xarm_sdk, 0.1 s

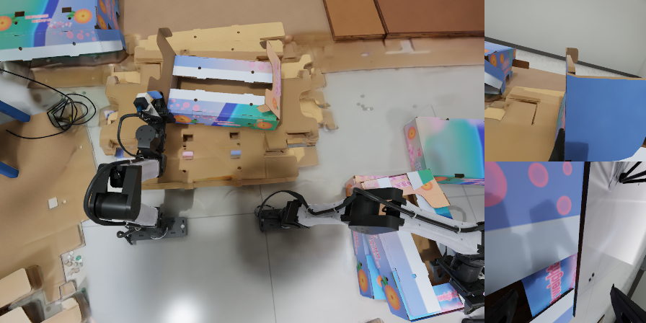R -268 -616 212, -64 -6 -77, -76 -8 64, 91. L 406 179 233, 99 -10 13, -14 -96 26, 3. Camera -151 -29 1017, 36 -6 -93, -8 -100 3
right.set_servo_cartesian([-268.3, -616.2, 211.6, 140.3, 0.4, -84.1])
right.set_gripper_position(846)
left.set_servo_cartesian([406.4, 178.8, 233.5, 62.3, -73.1, 110.6])
left.set_gripper_position(28)

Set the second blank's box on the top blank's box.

right.set_servo_cartesian([-257.9, -613.9, 227.1, 140.1, 0.3, -84.2])
right.set_gripper_position(850)
left.set_servo_cartesian([406.3, 180.6, 235.3, 62.2, -73.2, 111.5])
left.set_gripper_position(0)
